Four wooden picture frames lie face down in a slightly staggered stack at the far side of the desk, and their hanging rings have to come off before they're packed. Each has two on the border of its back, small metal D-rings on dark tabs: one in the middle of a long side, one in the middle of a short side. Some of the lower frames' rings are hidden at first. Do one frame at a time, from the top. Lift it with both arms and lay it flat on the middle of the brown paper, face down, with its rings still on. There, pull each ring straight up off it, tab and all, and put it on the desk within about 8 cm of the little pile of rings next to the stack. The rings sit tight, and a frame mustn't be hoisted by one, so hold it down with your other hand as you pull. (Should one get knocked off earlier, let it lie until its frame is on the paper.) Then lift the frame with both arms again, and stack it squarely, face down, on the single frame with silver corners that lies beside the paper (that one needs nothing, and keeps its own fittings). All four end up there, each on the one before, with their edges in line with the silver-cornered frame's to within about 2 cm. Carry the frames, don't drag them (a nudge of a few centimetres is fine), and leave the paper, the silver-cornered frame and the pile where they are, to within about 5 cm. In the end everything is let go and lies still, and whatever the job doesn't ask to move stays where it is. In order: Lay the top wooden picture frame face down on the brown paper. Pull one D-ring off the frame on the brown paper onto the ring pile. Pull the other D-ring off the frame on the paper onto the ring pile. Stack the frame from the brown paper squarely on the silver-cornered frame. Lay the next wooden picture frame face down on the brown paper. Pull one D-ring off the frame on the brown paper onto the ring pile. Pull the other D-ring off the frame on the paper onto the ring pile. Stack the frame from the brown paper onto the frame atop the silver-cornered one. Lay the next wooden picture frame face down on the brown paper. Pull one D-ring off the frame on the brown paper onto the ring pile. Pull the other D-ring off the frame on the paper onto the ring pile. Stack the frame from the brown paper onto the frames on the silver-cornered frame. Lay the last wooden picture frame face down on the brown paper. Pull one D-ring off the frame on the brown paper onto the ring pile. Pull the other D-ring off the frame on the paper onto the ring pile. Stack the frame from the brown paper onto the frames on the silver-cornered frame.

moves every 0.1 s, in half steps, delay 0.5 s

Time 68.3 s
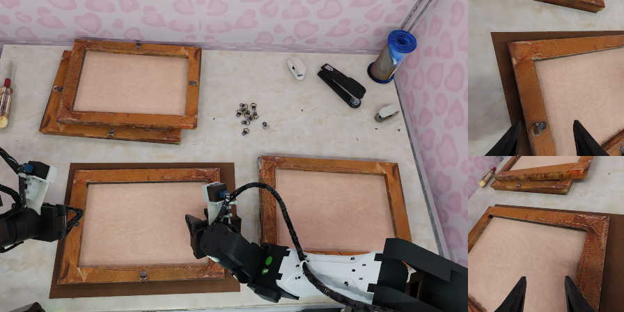C564 R496698309448557564585528545035 L431699310541579545591466476056

R482520484510462495500 L486522458486598562500
R488526485504476500500 L481520462485592559500
R494528491501486503500 L478518468486588557500
R505536491497492498500 L475516473489572549500
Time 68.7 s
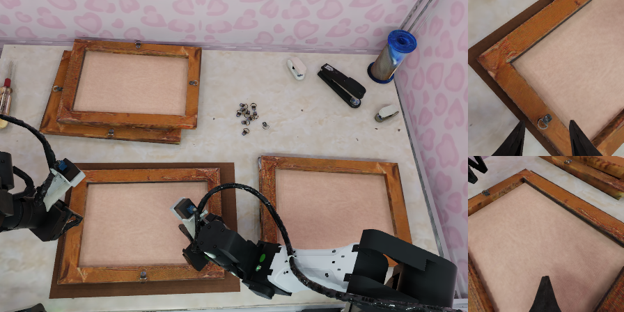C564 R488703303435560546561506579000 L432700309536590524576487436048

R517544487493494493500 L476514474488562542500
R553576471482496475500 L476520478492540533500
R585608453472496457500 L480526483494524525500
R615642439464498440500 L482530484495512516500
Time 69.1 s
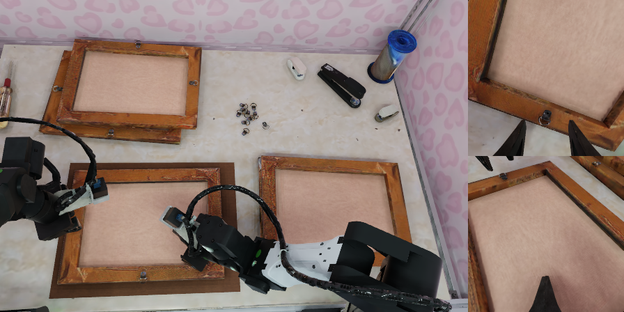C564 R485707302430561538547498588000 L433702307519598508538500408047

R645672424457498425500 L486538480495506511500
R644670426457498425500 L488538474492504509500
R641668427459498426500 L490536470492502509500
R641668427458498427500 L489528468490502508500
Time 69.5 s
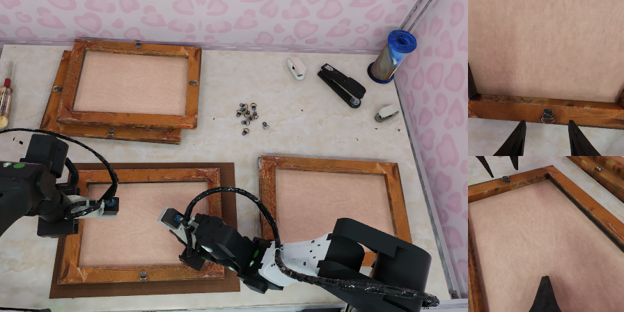C564 R484707303428558538546498589000 L432704306504600503510502401047

R642668425458498427500 L490526463488502509500
R642668425458498427500 L490526463488502509500
R641666427458498427500 L490524463488502509500
R638666427458498427500 L490524463488502509500
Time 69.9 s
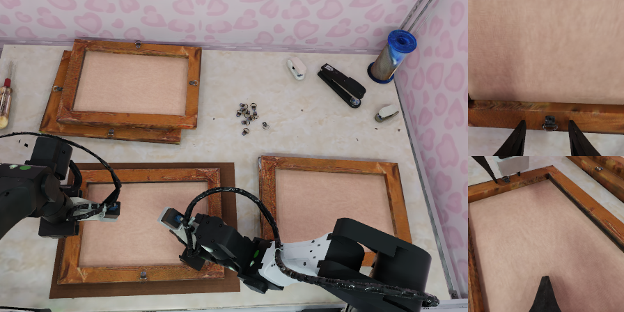C564 R484707303428558538545498589000 L431708307501600503507503400047

R640666428458498427500 L490524463488502509500
R641668427458498427500 L490524463488502509500
R641668427458498427500 L490524463488502509500
R641668427459498426500 L490524463488502509500
R641668427458498427500 L490524463488502509500
R662684416452498417500 L490524466489500507489
R681698407449498408500 L491522469490500508489
R680696409449498408500 L491520473493500507484
R677694409449498410500 L492518483493498507490
R677694409449498410500 L492516486496498507484
R677694409449498410500 L494514487494498506489
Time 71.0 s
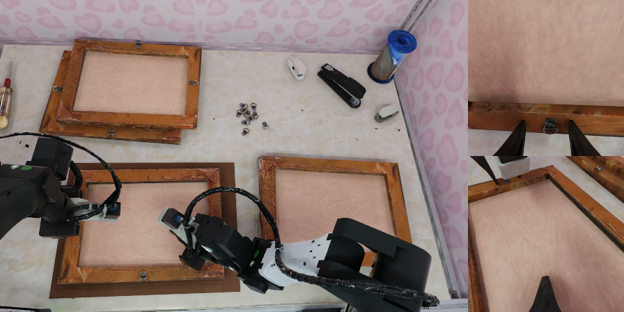C564 R484707303428558538545498589000 L431708306501600503506503400044

R677694409449498410500 L494514487494498506478
R677694409449498410500 L494514482494498506482
R677694409449498410500 L494514482494498506484
R677694409449498410500 L494514482494498506484
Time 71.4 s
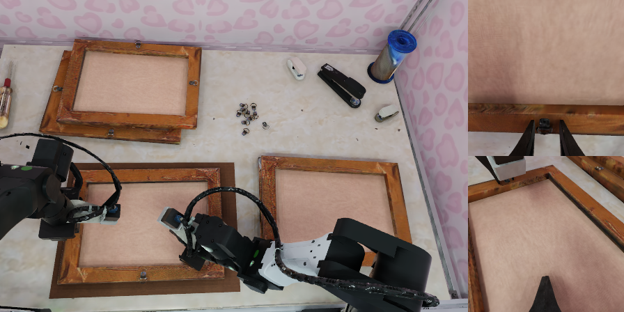C564 R484707303428558538545498589000 L431708305501600501506501400025

R677694409449498410500 L494514482494498506484
R677694409449498410500 L494514482494498506490
R677694409449498410500 L494514482494498506490
R677694409449498410500 L494514482494498506490
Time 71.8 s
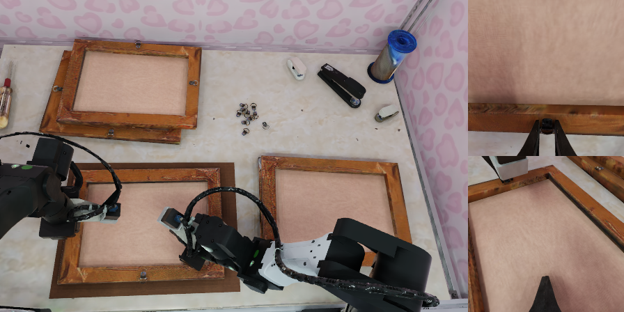C564 R484707303428558538545498589000 L431708306501600501506501400017

R677694409449498410500 L494514482494498506490
R677694409449498410500 L494514482494498506490
R677694409449498410500 L494514482494498506490
R677694409449498410500 L493514481494498506490
R677694409449498410500 L494514482494498506490
R677694409449498410500 L495502492497500505490
R677694409449498410500 L497488505500500504490
R677694409449498410500 L500476516505500503490
R677694409449498410500 L502466527508500502490
R677694409449498410500 L500450526511500502490
R677694409449498410500 L500438526512500503490
R677694409449498410500 L500434512508496502490
R677694409449498410500 L500438481498492503490
R677694409449498410500 L530446493494482499490
R677694409449498410500 L563452513494472491490
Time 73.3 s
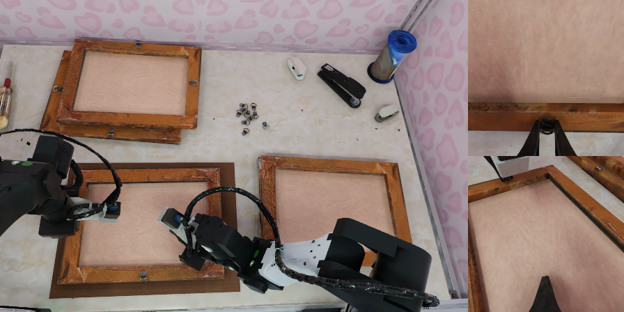C564 R484707303428558538545498589000 L431707307501600500506500400017

R677694409449498410500 L603468546498464485490
R677694409449498410500 L625488572501454479490
R677694409449498410500 L636500581499450478490
R677694409449498410500 L639502587502446478490
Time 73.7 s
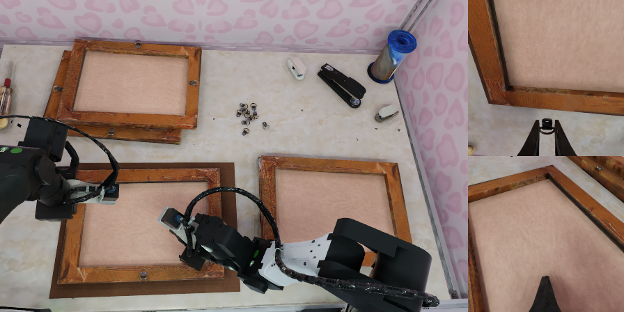C564 R484707303428558538545498589000 L432697314502600509508508401017

R677694409449498410500 L637496593505444477490
R677694409449498410500 L637496593507444476490
R677694409449498410500 L636494595507444476490
R677694409449498410500 L635496597506444478490
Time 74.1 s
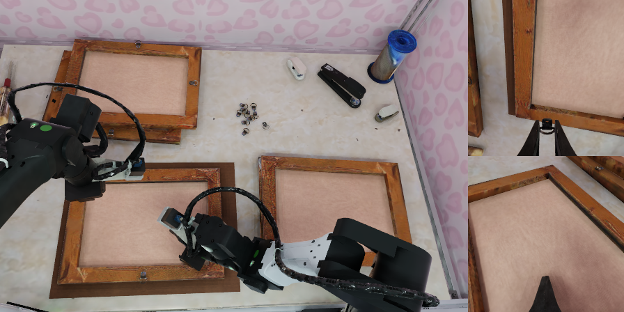C564 R484707303428558538545498589000 L448691324508599511519509402017

R677694409449498410500 L631498596505444480490
R677694409449498410500 L624500592506444483490
R677694409449498410500 L622500591505446484490
R677694409449498410500 L621500590505446484490
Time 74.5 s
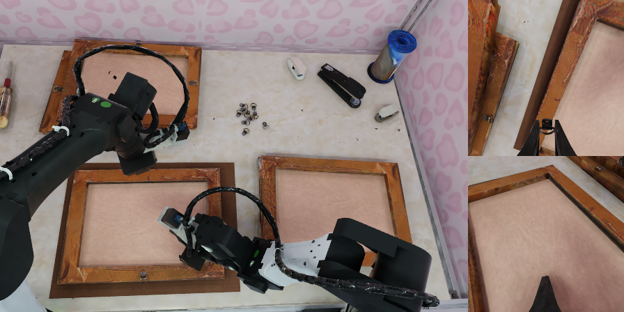C564 R484707303428558538545498589000 L471692340516597516540509409017

R677694409449498410500 L616518590510446480490
R677694409449498410500 L607542582512446477490
R677694409449498410500 L570568554507458485490
R677694409449498410500 L545578542505470491490
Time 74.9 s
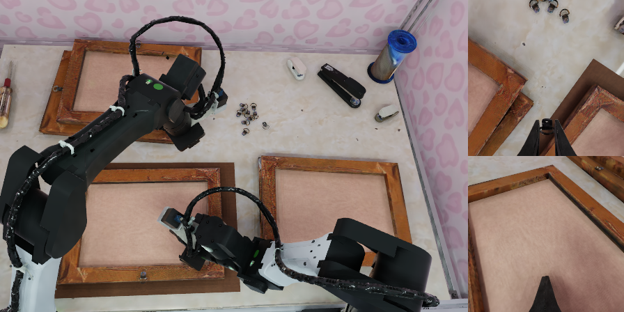C564 R484707303428558538545498589000 L495692357523594525560506420017

R677694409449498410500 L516564524504480498490
R677694409449498410500 L506542518506486501490
R677694409449498410500 L504524516508490502490
R677694409449498410500 L500528512505492503490
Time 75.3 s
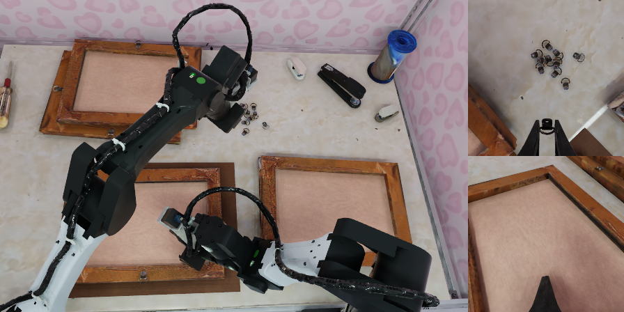C564 R484707303428558538545498589000 L516696372528590534576501435017

R677694409449498410500 L496540507502492504490
R677694409449498410500 L495544504502494504490
R677694409449498410500 L495544501501494505490
R677694409449498410500 L494542499501494505490
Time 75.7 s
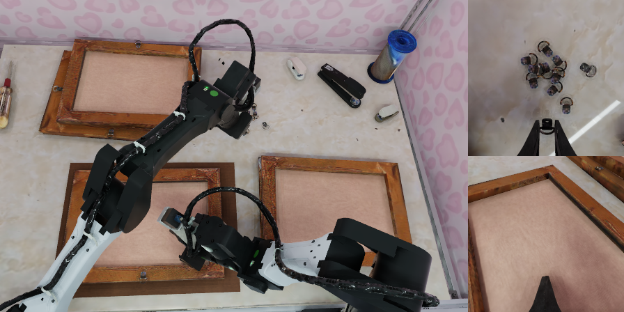C564 R484707303428558538545498589000 L520707374528590535580499440017

R677694409449498410500 L491540495500494507506
R677694409449498410500 L486544489496494510500
R677694409449498410500 L473568472487494518514
R677694409449498410500 L459592452476494523511
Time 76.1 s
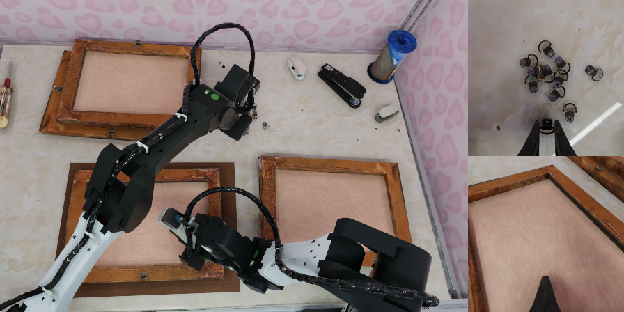C564 R484707303428558538545498589000 L520711375527590535581499441017

R677694409449498410500 L461590453478494524507
R677694409449498410500 L461586457479494522500
R677694409449498410500 L462586455479494522500
R677694409449498410500 L462586455479494522500
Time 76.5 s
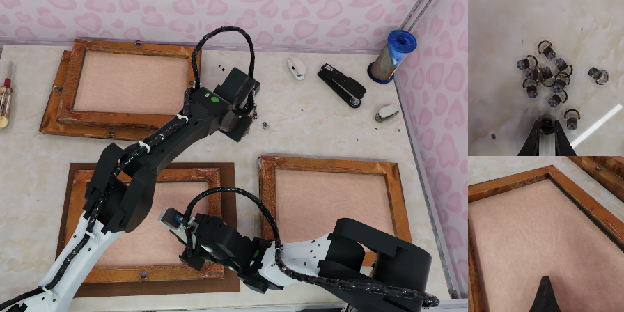C564 R484707303428558538545498589000 L521713376528589536581499441019

R677694409449498410500 L462586455479494522500
R677694409449498410500 L462586455479494522500
R677694409449498410500 L462586455479494522500
R677694409449498410500 L462586455479494522500
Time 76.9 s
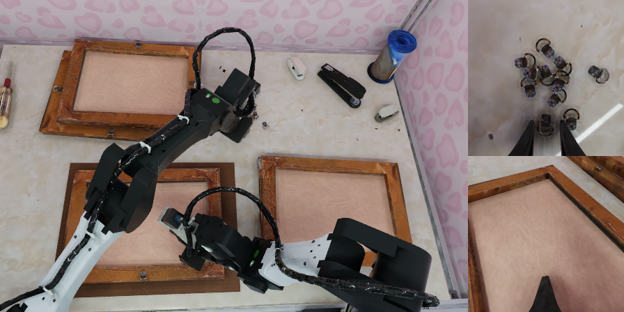C564 R484707303428558538545498589000 L521713375528589536581499441028

R633646431462498432500 L480534479488496512500
R590598452473498456500 L499484502500500500500
R547552473483496478500 L500460500503500499500
R503510495495496501500 L499436502507498497500
R498492496493500500514 L496424500507496497500
R495472497492502502506 L495408501506496494500
R493462489478518494506 L468388483498486492495
R494458482464532485500 L443372467488478488495
R490472463448552473513 L398386437481468486493
R499502448436564459511 L370412421477464484500
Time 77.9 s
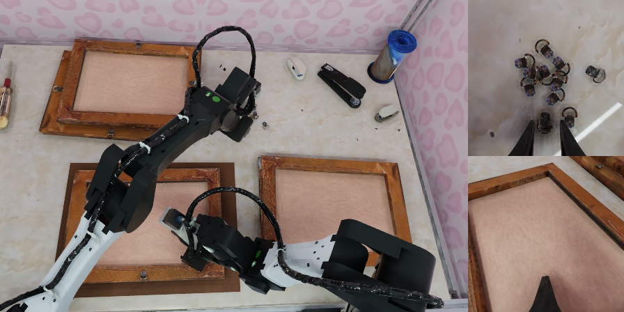C564 R485707302429559538545498589001 L521713375528589535580498441028

R511532432426574448516 L356448405474462484494
R526558427423580439511 L366464413479462480500
R538574418420584432516 L373474416480464479494
R544570412418584431511 L376476412480466479500
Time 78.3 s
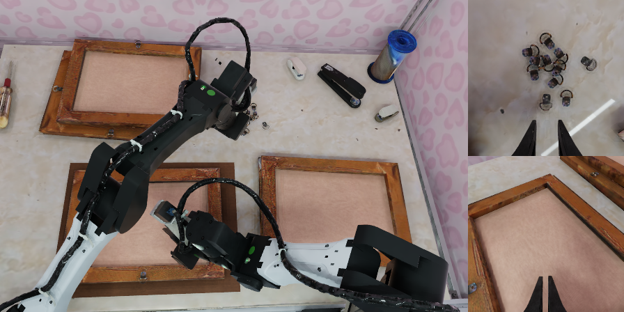C564 R479699302431561539552504585009 L516705371528591531583494444023

R549560415423582434514 L377474410479466480495
R553552420426578436509 L375474405479468480500
R565552436437566443505 L382480390478468482500
R569548448445556448500 L388486373473470483500
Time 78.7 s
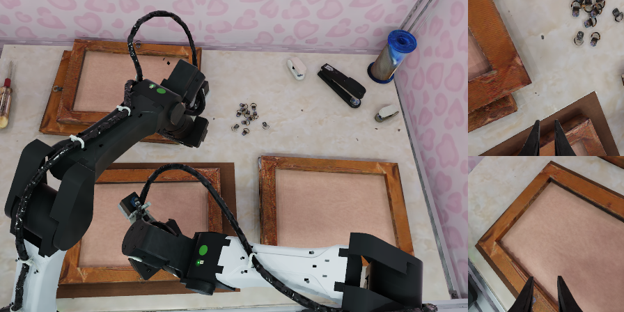C564 R468694293450580533575520564029 L491699355527594520591482463016

R571550461458540458500 L413498358470470484491
R560548471470526468500 L433508349467472485491
R552546480480516476500 L462536374469476486500
R545546488485512479500 L479556408471478487500
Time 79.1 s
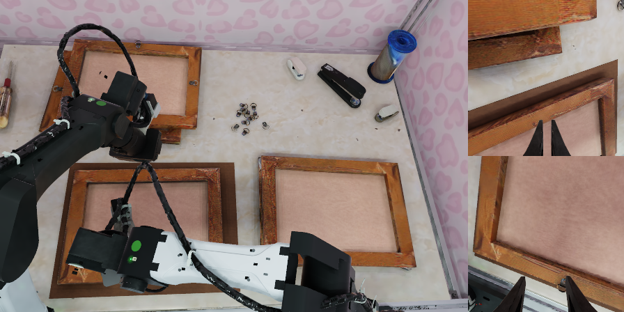C564 R463699284477596516595518527044 L469697342533594514594470483010

R545550488486508480500 L495558447477484491500
R547554489489506479500 L500552469485488493500
R552556487489506477500 L502544482492494498500
R554556488488506474500 L502542482494496499500
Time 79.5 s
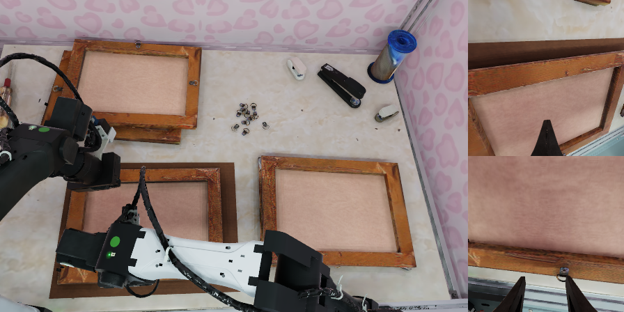C564 R465704279490599504599509509045 L454697323538592508592462503000

R552552487487506476500 L496538479493496500500
R552552487489506477500 L494536475492496502500
R552550487489506477500 L484538462485496509500
R552550487489506477500 L475542449481496516500
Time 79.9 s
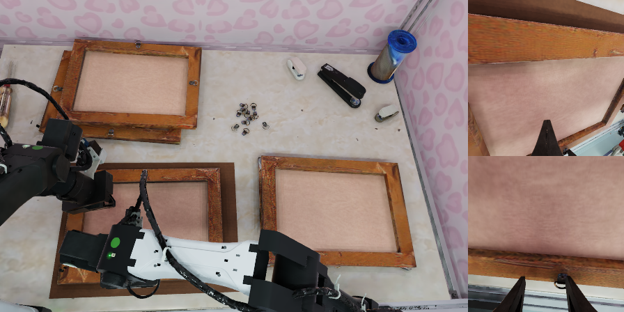C564 R466707279492600502599508507045 L452704316542591503590458512000

R552550487489506477500 L465550439474496524500
R552550487489506477500 L453562427470496531500
R552550487489506477500 L456560426469496528500
R552550487489506477500 L458560427469496528500
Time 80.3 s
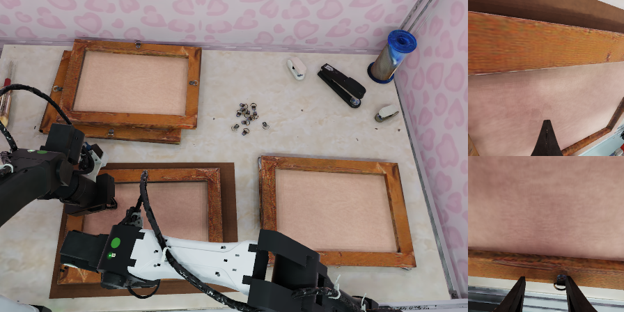C564 R466707279492600502599508507045 L452708316542591503590458513000

R552550487489506477500 L458560427471496529500
R552550487489506477500 L457560429471496529500
R552550487489506477500 L457560429471496529500
R552550487489506477500 L458560427469496528500
R552550487489506477500 L458560427469496528500
R552550487489506477500 L458560427471496529500
R560508485492502479500 L458560427471496529500
R570466482496500484500 L457560429471496529500
R566488484496500484495 L458560427469496528500
R558512489495502485495 L458560427469496528500
R546528493495502485500 L458560427469496528500
R546536493494502482500 L458560427471496529500
R544534494494502482500 L457560429471496529500
R546540493494502480500 L458560427471496529500
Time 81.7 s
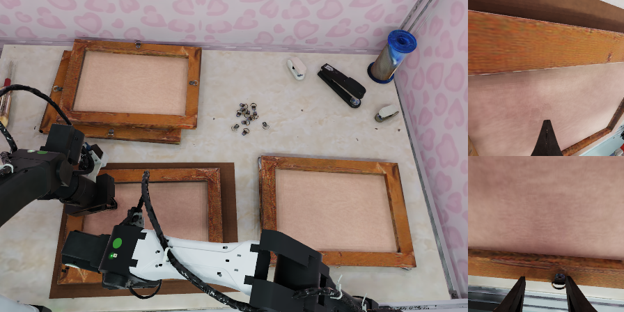C564 R468707278493600502600507507044 L452708316542591503590458513000

R546540493494502480500 L458560427469496528500
R546540493494502480500 L458560427469496528500
R546540493494502480500 L458560427471496529500
R546540493494502480500 L458560427471496529500
